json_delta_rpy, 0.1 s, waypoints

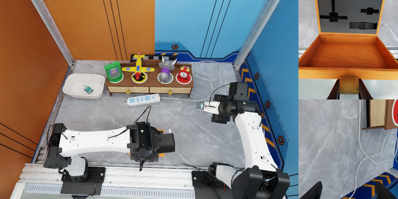R 283 -302 181, 49 14 -86, 87 -10 48, 79. L 56 7 175, 9 0 -100, -1 -100 0, 27. Camera -134 -26 905, 54 4 -84, 4 -100 -2

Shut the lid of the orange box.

{"right": {"position": {"x": -0.2, "y": 0.0, "z": 0.6}, "rotation": {"roll": -0.1, "pitch": 0.0, "yaw": 0.0}, "grip": 0.85}, "left": {"position": {"x": 49.7, "y": -2.2, "z": 15.2}, "rotation": {"roll": 1.0, "pitch": 1.4, "yaw": -1.4}, "grip": 0.26}}
